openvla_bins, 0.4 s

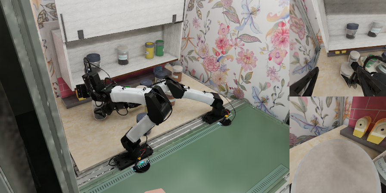R -284 73 1364, -91 15 38, 25 -52 82, 79. L -295 -54 1162, -43 -25 87, 90 -23 37, 91. Camera 866, 0 -84 -54

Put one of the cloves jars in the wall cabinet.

138 113 107 127 125 131 167 128 128 128 128 128 128 255
